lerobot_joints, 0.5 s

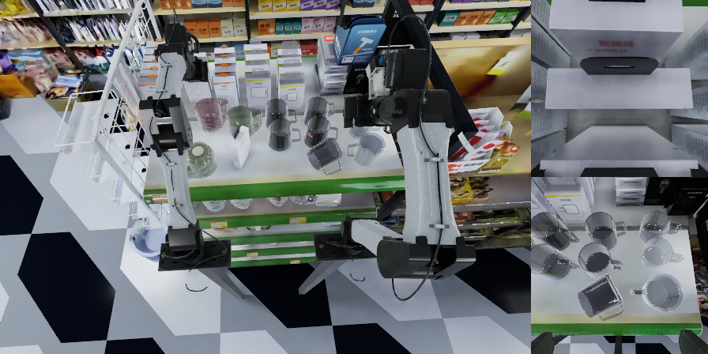R joints -5 61 79 -69 -4 -4, 259 -241 296, 64 1 -77, 1 -100 -1, 92. L joints 2 142 136 -50 2 2, 613 246 117, 56 -1 -83, 0 -100 0, 78. Camera -188 23 827, 47 -2 -88, -6 -100 -1
{"right_j1.pos": -4.9, "right_j2.pos": 60.9, "right_j3.pos": 79.4, "right_j4.pos": -68.9, "right_j5.pos": -3.6, "right_j6.pos": -3.7, "right_grip.pos": 100, "left_j1.pos": 2.0, "left_j2.pos": 141.9, "left_j3.pos": 136.4, "left_j4.pos": -50.5, "left_j5.pos": 1.6, "left_j6.pos": 1.6, "left_grip.pos": 84}

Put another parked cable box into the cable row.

{"right_j1.pos": -4.9, "right_j2.pos": 60.9, "right_j3.pos": 79.4, "right_j4.pos": -68.9, "right_j5.pos": -3.6, "right_j6.pos": -3.7, "right_grip.pos": 100, "left_j1.pos": 2.0, "left_j2.pos": 140.0, "left_j3.pos": 132.8, "left_j4.pos": -49.4, "left_j5.pos": 1.4, "left_j6.pos": 1.6, "left_grip.pos": 99}
